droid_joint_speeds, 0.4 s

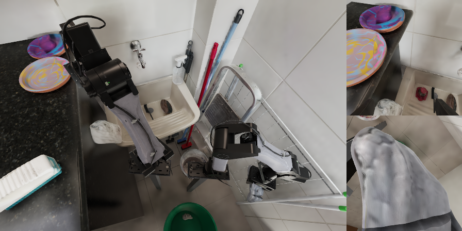R joints -99 78 47 -60 11 -77, -58 -343 276, -17 6 -98, -38 -93 1, 45. L joints 42 73 130 -85 0 -1, 183 314 707, 65 59 -49, 67 -74 0, 69. Camera -182 39 1055, 51 1 -86, 6 -100 2

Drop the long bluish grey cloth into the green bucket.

[-0.47, 0.05, -0.04, 0.08, 0.30, -0.07, 0.54, 0.00, 0.00, 0.00, 0.00, 0.00, 0.00, 0.25]
